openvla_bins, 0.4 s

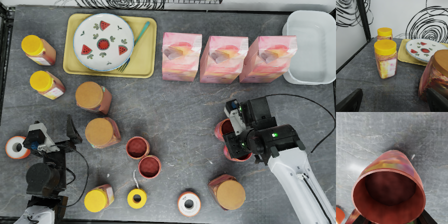R 202 83 783, -11 11 99, 93 -33 14, 56. L -328 29 757, -19 -91 37, 98 -20 1, 90. Camera 865, 1 -15 -99

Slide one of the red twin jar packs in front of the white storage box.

153 115 131 126 136 185 157 128 128 128 128 128 128 255
